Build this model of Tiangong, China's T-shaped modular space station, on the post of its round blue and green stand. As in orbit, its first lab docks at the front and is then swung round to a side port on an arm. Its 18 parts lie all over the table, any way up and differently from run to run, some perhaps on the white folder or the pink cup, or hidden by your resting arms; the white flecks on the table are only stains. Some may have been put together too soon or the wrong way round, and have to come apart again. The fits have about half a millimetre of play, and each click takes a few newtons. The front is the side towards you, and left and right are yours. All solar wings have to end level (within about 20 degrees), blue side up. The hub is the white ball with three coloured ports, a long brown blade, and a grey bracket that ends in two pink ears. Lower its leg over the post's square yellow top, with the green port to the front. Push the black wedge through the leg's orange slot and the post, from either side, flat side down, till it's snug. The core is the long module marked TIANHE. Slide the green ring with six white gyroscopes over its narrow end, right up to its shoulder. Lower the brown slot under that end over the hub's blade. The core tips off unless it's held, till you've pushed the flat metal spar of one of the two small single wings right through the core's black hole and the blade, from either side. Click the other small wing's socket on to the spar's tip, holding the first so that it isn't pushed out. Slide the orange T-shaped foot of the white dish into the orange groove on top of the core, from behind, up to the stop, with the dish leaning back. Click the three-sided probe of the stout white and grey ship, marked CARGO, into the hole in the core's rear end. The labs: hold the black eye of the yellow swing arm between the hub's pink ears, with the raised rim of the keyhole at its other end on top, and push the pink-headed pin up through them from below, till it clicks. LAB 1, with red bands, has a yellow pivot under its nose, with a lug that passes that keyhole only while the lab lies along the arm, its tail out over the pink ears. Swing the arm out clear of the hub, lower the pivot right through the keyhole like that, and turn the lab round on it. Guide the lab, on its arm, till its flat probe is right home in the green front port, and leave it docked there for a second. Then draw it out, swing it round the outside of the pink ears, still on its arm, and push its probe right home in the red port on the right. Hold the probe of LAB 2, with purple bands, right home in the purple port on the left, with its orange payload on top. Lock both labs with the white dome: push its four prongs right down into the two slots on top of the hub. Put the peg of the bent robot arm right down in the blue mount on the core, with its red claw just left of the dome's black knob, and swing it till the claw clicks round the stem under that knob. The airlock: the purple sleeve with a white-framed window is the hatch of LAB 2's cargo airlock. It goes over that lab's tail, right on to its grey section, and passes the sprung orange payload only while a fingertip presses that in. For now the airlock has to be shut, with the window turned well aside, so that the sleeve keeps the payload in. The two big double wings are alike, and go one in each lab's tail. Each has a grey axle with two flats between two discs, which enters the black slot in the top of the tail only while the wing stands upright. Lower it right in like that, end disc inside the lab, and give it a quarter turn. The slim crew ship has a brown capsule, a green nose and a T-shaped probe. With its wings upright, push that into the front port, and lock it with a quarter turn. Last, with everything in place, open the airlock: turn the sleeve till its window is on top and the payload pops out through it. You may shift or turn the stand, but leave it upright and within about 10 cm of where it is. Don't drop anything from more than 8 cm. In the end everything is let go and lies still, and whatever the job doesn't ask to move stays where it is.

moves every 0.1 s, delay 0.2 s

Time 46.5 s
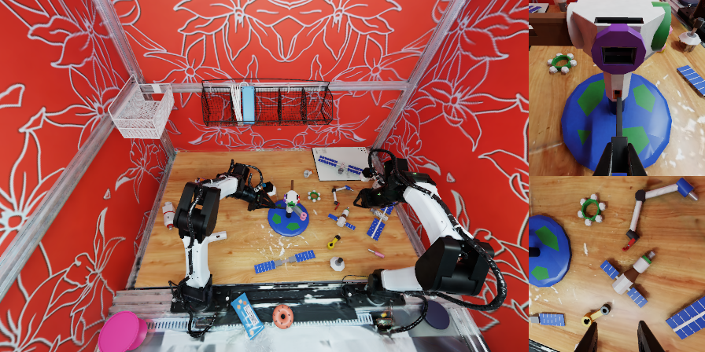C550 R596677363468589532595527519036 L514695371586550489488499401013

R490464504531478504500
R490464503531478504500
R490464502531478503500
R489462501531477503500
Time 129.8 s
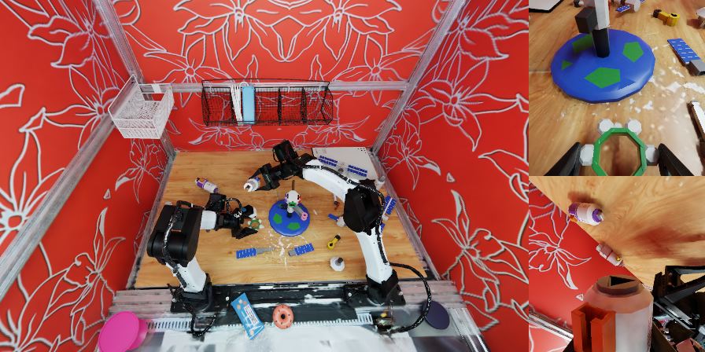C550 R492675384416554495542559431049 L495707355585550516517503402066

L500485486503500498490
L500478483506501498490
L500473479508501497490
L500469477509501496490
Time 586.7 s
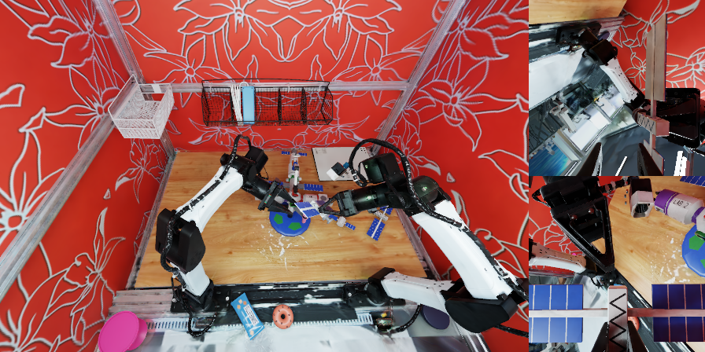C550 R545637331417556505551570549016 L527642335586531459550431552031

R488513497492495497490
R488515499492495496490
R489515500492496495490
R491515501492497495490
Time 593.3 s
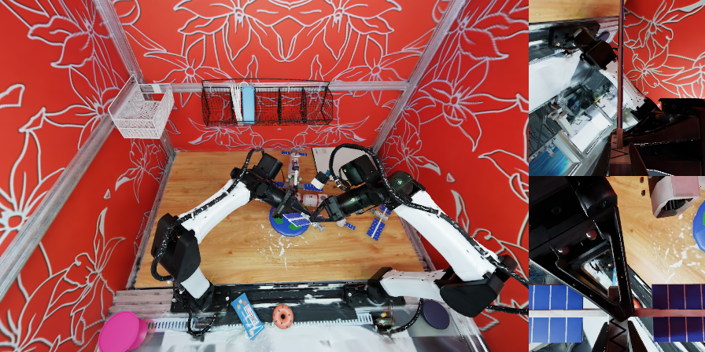C550 R540645328423563491554571545016 L538646330585532459550430551015

R500500499
L501497500
R501503500 L501497500
R501503500 L501497500
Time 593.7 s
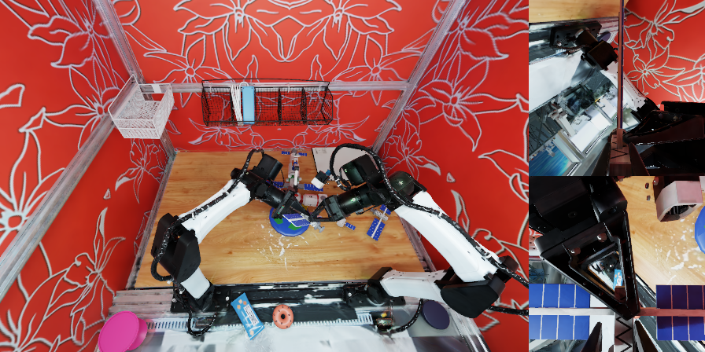C550 R539644328422562491552572546028 L537647330585532459551431551015

R501503500 L501497500
R507499501 L486500505499497501490
R513494503 L473503510497495503490
R513494501 L473503508497495503490
R515491502500500498500 L465504508496494504490
R517493501 L462504504495495504490
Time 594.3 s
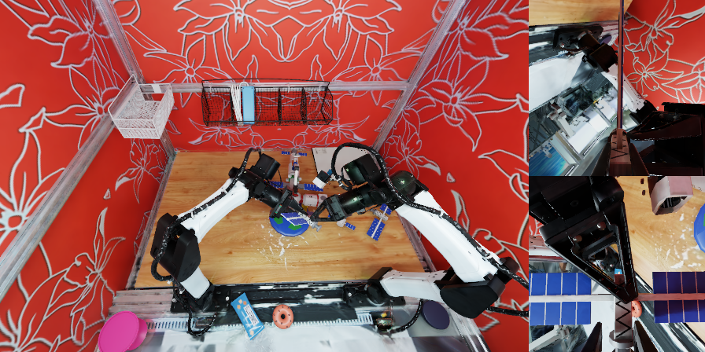C550 R541643329422562492552572546028 L534648333586533461551433554015

R521493503500500497500 L455505505494493505490
R524500507502500495510 L452506506493492506490
R525508509504499493510 L453506505492493506490
R526512512506499492506 L454506504491493506490
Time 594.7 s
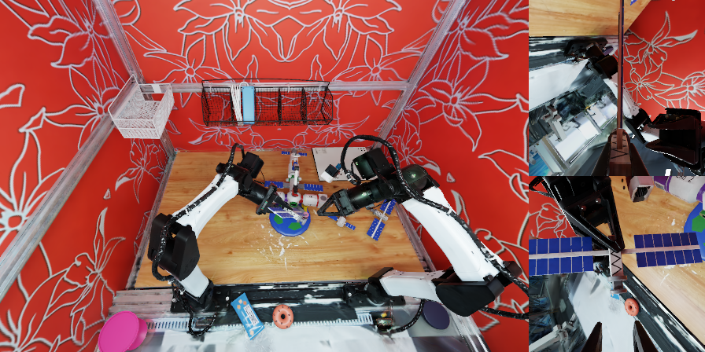C550 R546639331422563495554571546030 L523650338587536467549439562015

R519511509505498493500 L468503500493496505490
R522516513507499490500 L470505504493495505490
R527522518508499488500 L468506508493494505490
R534527525510501485500 L461508515492491506490
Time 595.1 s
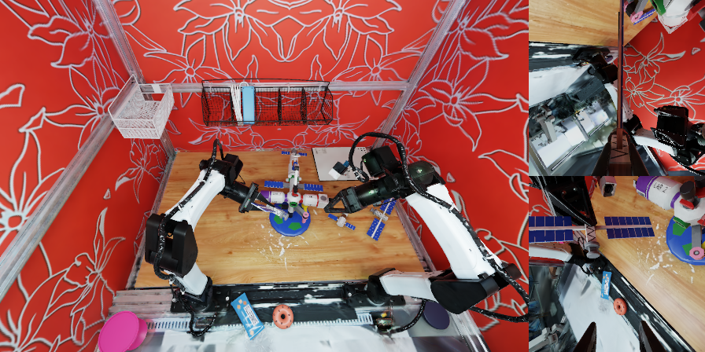C550 R552640334424565499556566550038 L510652341588539473546445570015

R538532526509500484500 L460510519494490506490
R538535524508498483500 L464511519497491506490
R539536523507498483500 L466511519498491506490
R529529515504497486500 L476507512499494504490
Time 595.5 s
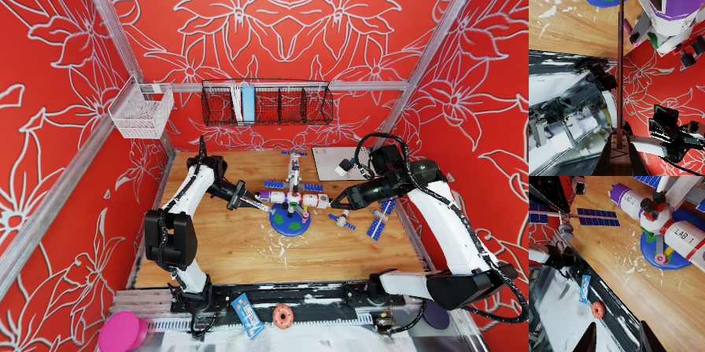C550 R560645342430571509563555555038 L499656347589543481540451577015

R531528514504497486500 L480508513496493504490
R534528516505497486500 L482509515492492504490
R540532520504498484500 L479511521490490504490
R531528515502497487500 L483508518491492503490
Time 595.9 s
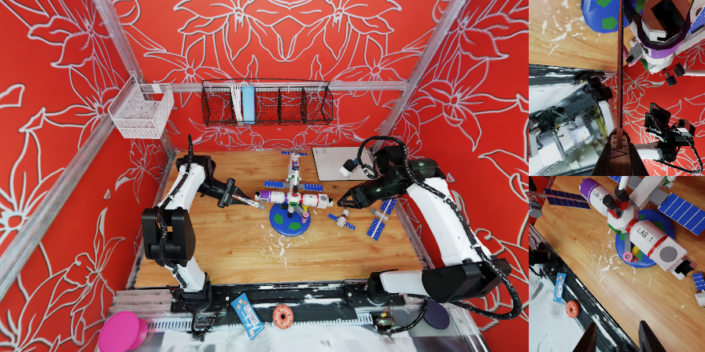C550 R569651348438577514568544559038 L491659352588547489536453581015

R531528514502496487500 L487507516489492503490
R535529513502496486500 L490506515486492502490
R542532515501497485500 L489507518483491502490
R532527510500497487500 L491506513485492502490
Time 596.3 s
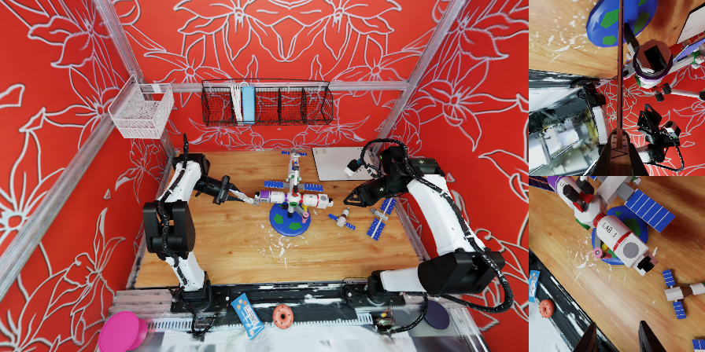C550 R577657354445582518571534562038 L486662358587549492530459586015

R533528509499496487500 L493505511483493501490
R535528508499495487500 L495504510482493501490
R542532511498496486500 L495504513480492501490
R534528507497497488500 L495504508482493500490
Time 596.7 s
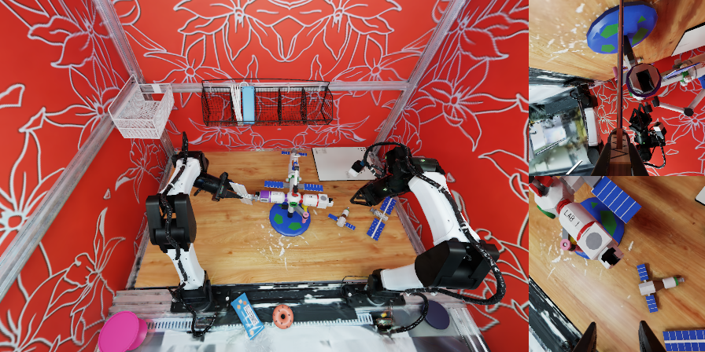C550 R586663359453586521573524564038 L484665364587549493525469592015

R534529505497496488500 L498504506481493500490
R536529504497495487500 L500504507480493500490
R542533506496495486500 L502505511479493500490
R534528503495496489500 L502504507482494500490
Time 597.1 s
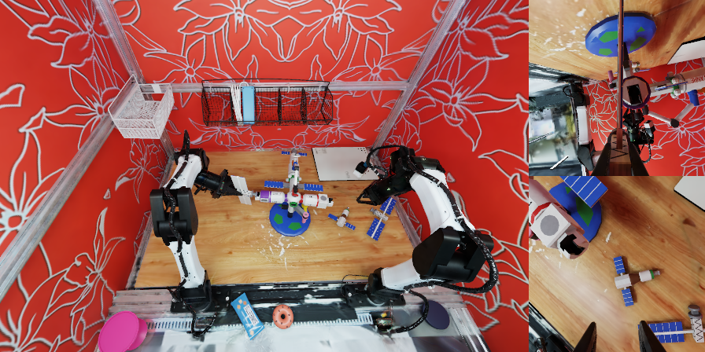C550 R596669363461589522573516566038 L484667369587549492520480596015

R534529502494495489500 L504507505484494500490
R536529501494494488500 L505509504486495499490
R543533501493494487500 L507513507487495499490
R534528499494496489500 L507512505488496499490
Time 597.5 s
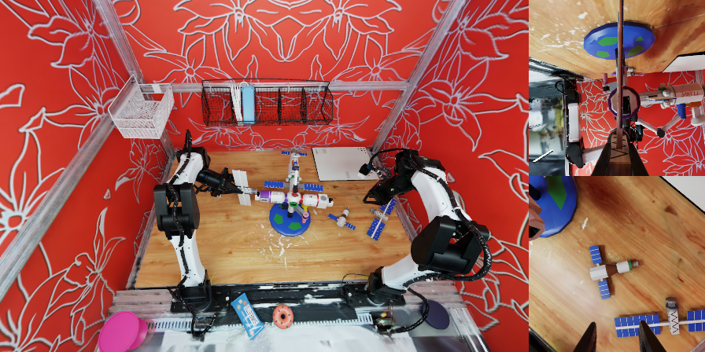C550 R605675367468592522573509568038 L483670372587549491515491598015

R534527498493495489500 L506507503491497499490
R536528498493494489500 L504501499493498498490
R542534498491494488500 L503499497494498498490
R535528497492495490500 L503499497494499498490
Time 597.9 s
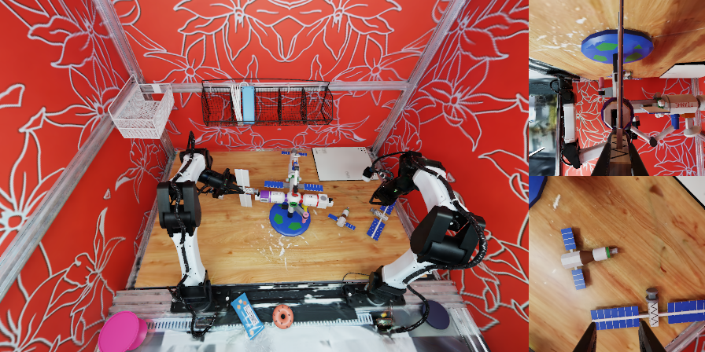C550 R614681370476595520571503571038 L484673375587549491512497599015

R533525497492495491500 L503499496494499498490
R530523496493494491500 L503499496494499498490
R531524496492495491500 L502498496495499498490
R530523495492495492500 L502498497496499498490
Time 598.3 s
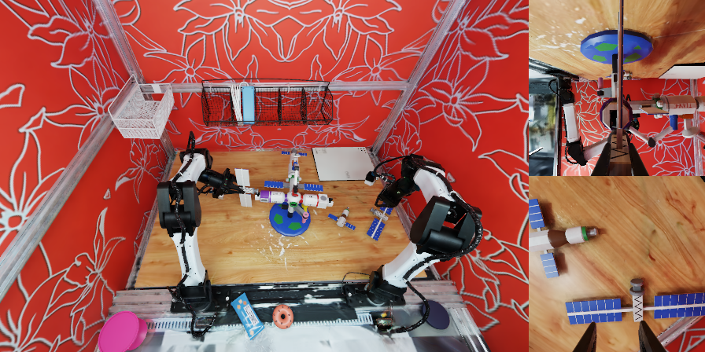C550 R623689372482597516568500573038 L484673375587549491511498599015

R523517494493496493500 L501498497497500498490
R519515494493497494500 L501499498
R515514494493497495500
R513516493493498496500
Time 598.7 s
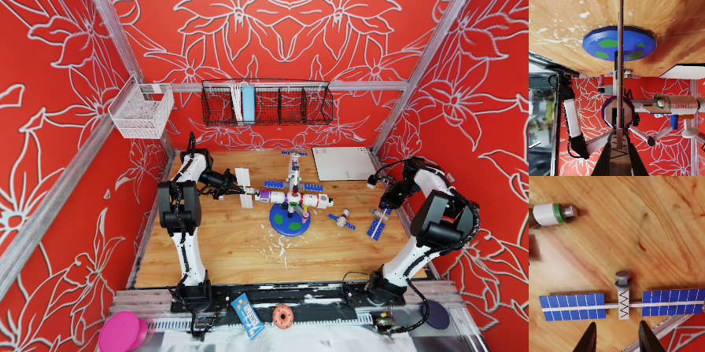C550 R630694373488598514565498576038 L485673374588547490511502599015

R513516493493499497500
R512515492493499497500
R511515490493499497500
R511516490493499497500
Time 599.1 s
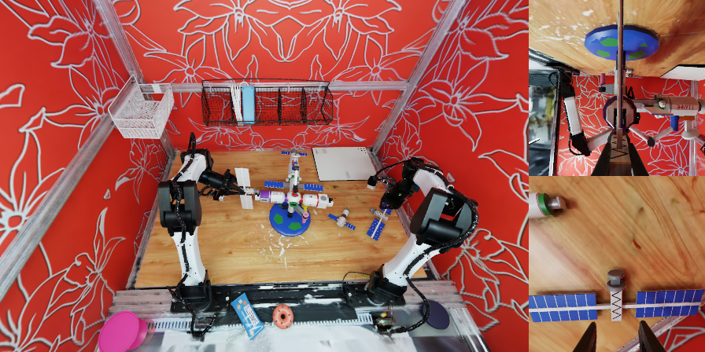C550 R632697374490599513564496577038 L485673374588546489511503599015

R510515489492499498500
R508514487492499498500
R506513486492499499500
R505510486492500499500
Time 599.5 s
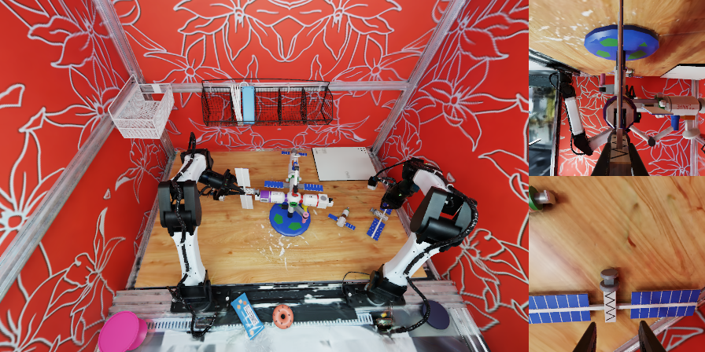C550 R634698375491599513563495577038 L485673374588546489511503599015

R504510486492500499500
R504510486492500499500
R503509487493500499500
R501507488494500500500
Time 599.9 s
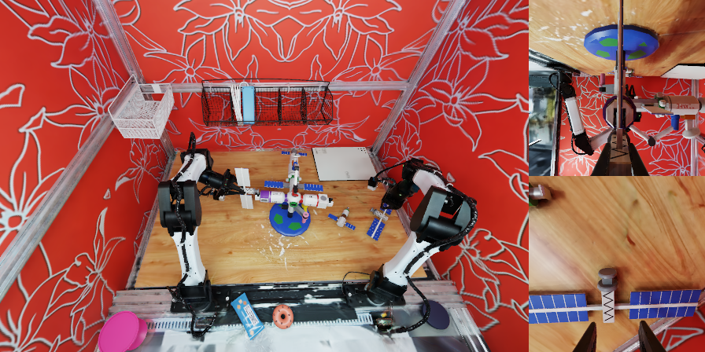C550 R635699375492599512563495578038 L485673374588546489511502599016

R499504491496500501500
R498502494497500501500
R498502497
R498501499
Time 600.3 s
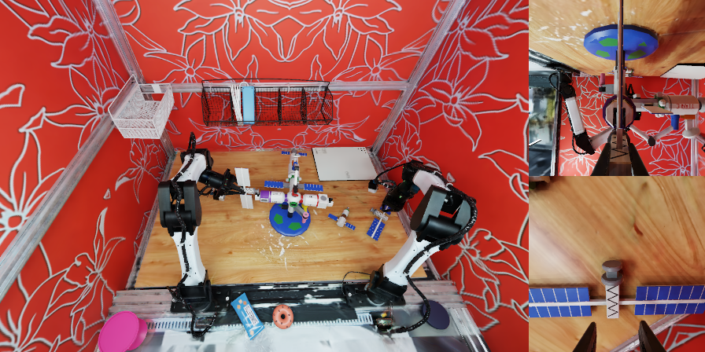C550 R636701373493599508563498578038 L485673374588546489511502599016

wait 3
L500500500500499501490
L500501501501499502490
L500502501
L500503500
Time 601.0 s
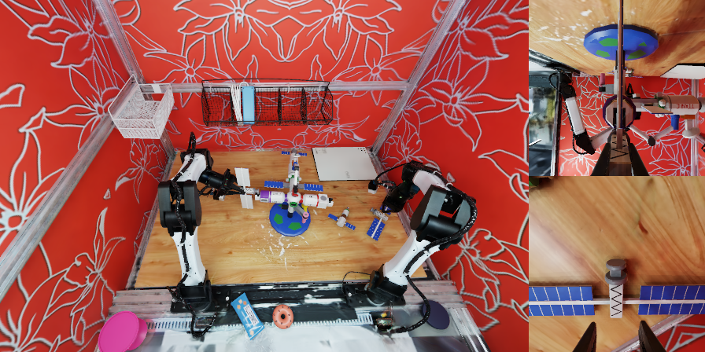C550 R636701372493600506563500578038 L485673374588546489511502599015

L499503499
L499504498500500502490
L499505498
L499505497
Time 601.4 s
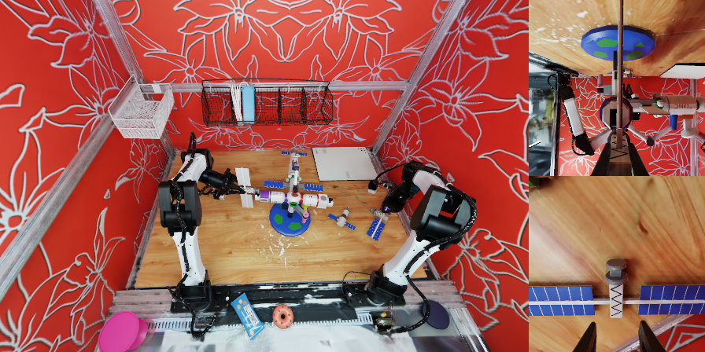C550 R636701372493600506563500578038 L485673375588547490511501599016

L499505497
L499505497
L499505497
L499505497
L499504497
L499503497
L499503497
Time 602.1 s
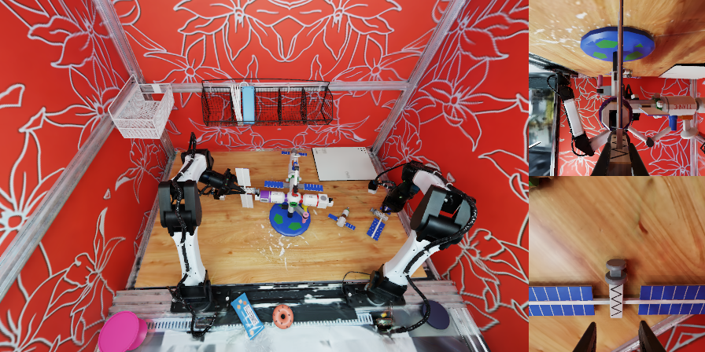C550 R636701372493600506563500578038 L485674375588547491510501599016

L499503498
L500502498
L500502498
L500502498
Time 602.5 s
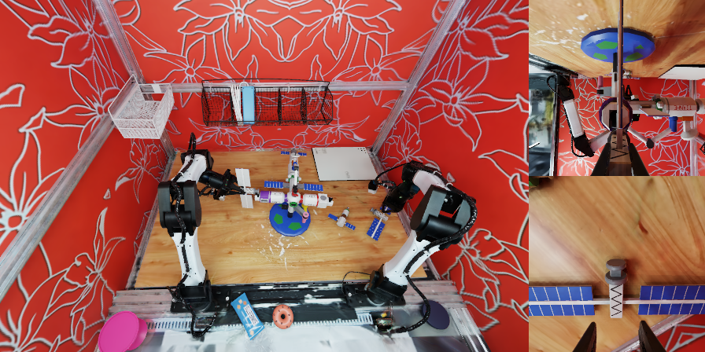C550 R636701372493600506563500578038 L485674375588547491510501599016

L500502499
hold
hold
L500500500
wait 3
L500499500
L500497500500500499490
L500496500
L501495500
L499495499
L498495498500499499490
L498495496
L498495495499498499490
L498495496
L499493499501498498490
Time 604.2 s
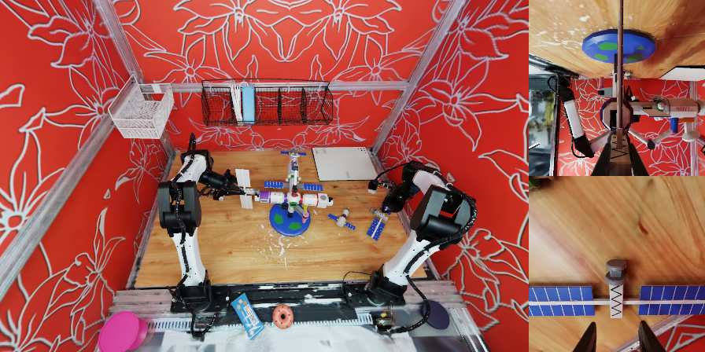C550 R635701372493600506563500578038 L485675374587548490510501599015

L499491501502498498490
L499491502502498498490
L499492502502498497490
L499493503502498497490
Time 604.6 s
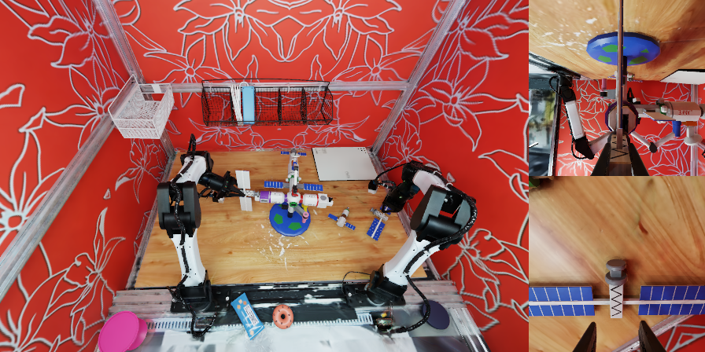C550 R635701372493600506563500578038 L485675373587549490510503599016

L499494503501499497490
L501494503501499497490
L501495503
L501495503
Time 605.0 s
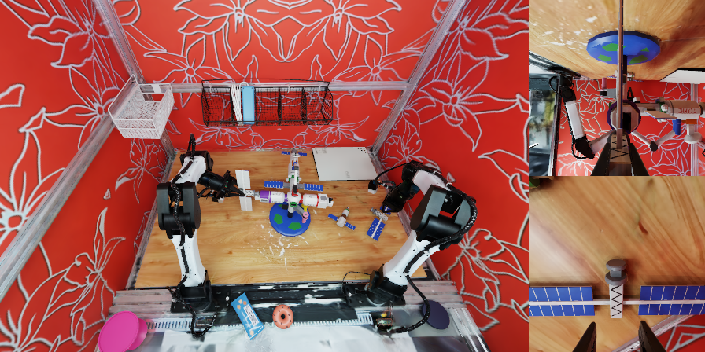C550 R635701372492600506563500578038 L485674372587549490510503599016

L501495502
L500496502
L500496502
L500497502
L500498501
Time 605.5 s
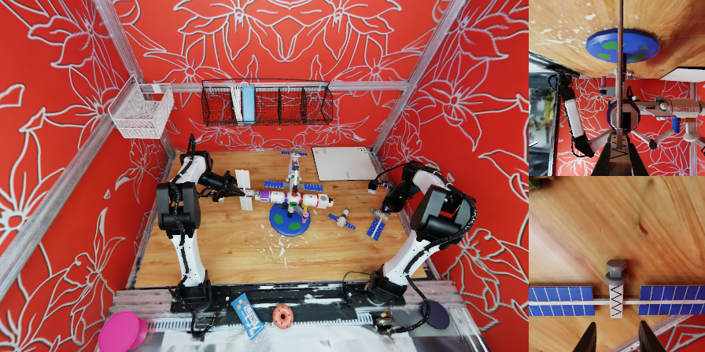C550 R635701372492600506563500578038 L485674373587548491509503600016

hold
hold
hold
hold
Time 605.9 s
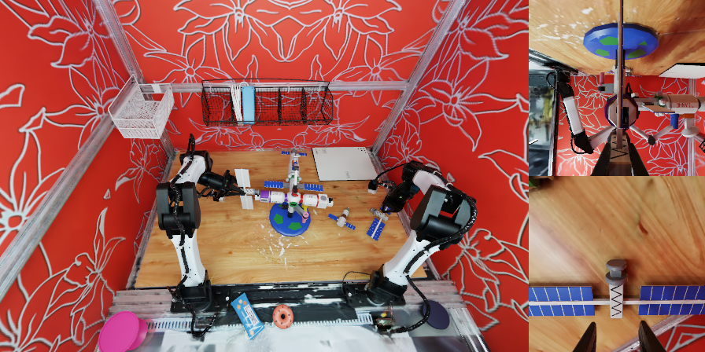C550 R635701372492600506563500578038 L485673373588546491509502600016

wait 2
L499502500500501502490
L499503500
L499504500
L499507500
L499508500
L499508500
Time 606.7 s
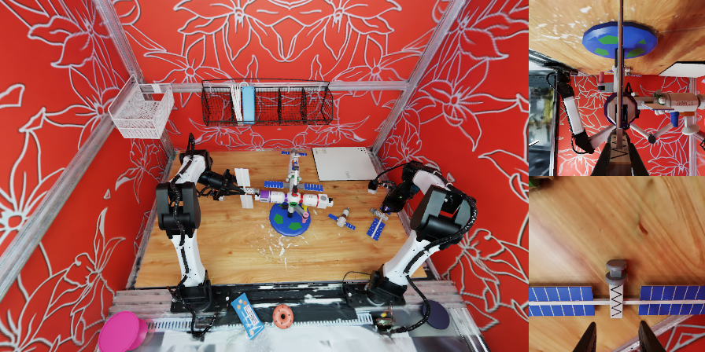C550 R635701372492600506563500578038 L485672373588546492509501600016

L500509499499502502490
L501510499499502503490
L501510499499502502490
L501509499499502502490
L501509499
L501509499
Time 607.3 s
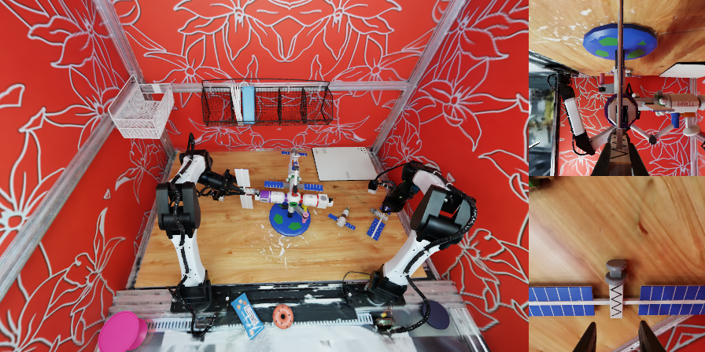C550 R635701372493600506563500578038 L485672373588547491510500600015

L501509499
L501508500
L501507500
L501505500
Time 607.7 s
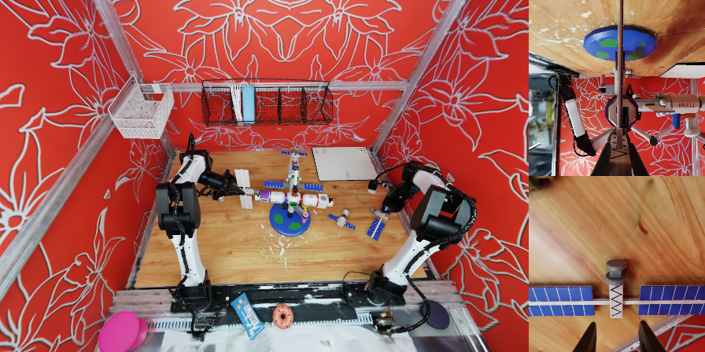C550 R635701372493600506563500578038 L485673373588547491510500599016

L501503500
hold
hold
L501503500500500501490
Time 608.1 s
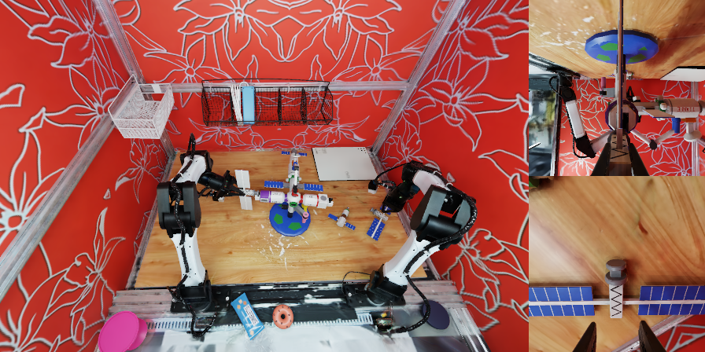C550 R635701372493600506563500578038 L485674373587548490511501599016

L502506500
L502509500
L501511500
L501510499
L500500500500500500490
hold
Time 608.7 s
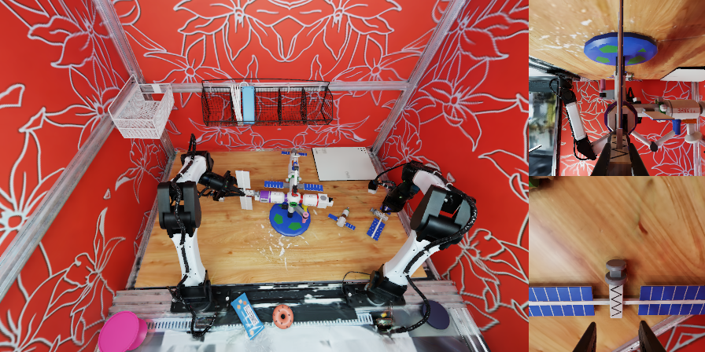C550 R635701372493600506563500578038 L485675373587549490511500599016

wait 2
L500503500
L501506500499500501490
L501507500
L501510500
L501513500
L501514500498500501490
L501517500
L501519500
L501520500497500501490
